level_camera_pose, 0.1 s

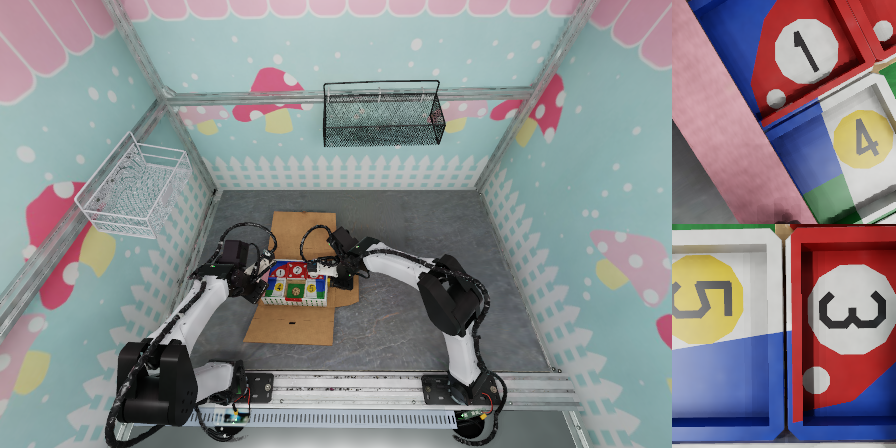R -18 845 386, -41 91 2, 4 0 100, 12. L -243 810 349, 16 95 28, 84 2 -54, 0. Camera 881, -1 80 59, 100 1 0
R496711346459591502504500600012 L439702337516595528584502446000

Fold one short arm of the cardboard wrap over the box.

R497713346462593501505501600000 L439706335516596523585499447000
